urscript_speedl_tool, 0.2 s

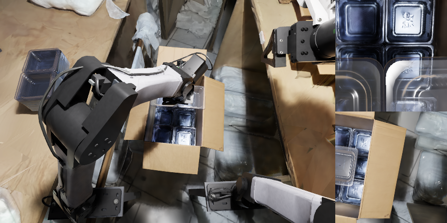R 261 287 264, -4 89 46, 100 1 6, 92. L 51 592 329, 7 93 35, 99 -4 -10, 28. Camera 588, 1 91 41, 100 -2 0

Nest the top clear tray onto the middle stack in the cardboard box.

speedl(in_tool([0.000, 0.000, 0.000, 0.00, 0.00, 0.00]), a=5) # right
rq_move(0) # right
speedl(in_tool([-0.012, -0.001, 0.037, 0.00, 0.00, 0.00]), a=5) # left
rq_move(255) # left
